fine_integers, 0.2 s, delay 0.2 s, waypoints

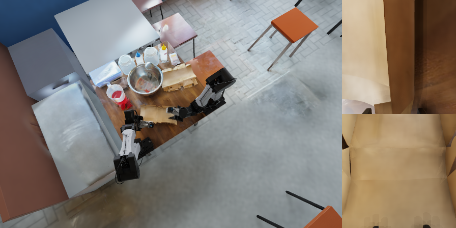R 84 -1 16, 47 63 -63, 80 -60 -1, 41. L 167 199 23, 31 -36 -88, -65 59 -48, 42. Camera -205 188 1128, 25 -17 -95, -55 -84 0
8355,-76,1581,-22617,-11256,-10818,4060,16697,19949,2319,-11512,26686,-7047,4236

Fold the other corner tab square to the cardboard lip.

8194,-502,998,-22784,-11493,-10676,4045,15957,21029,2217,-12737,27288,-4292,5846
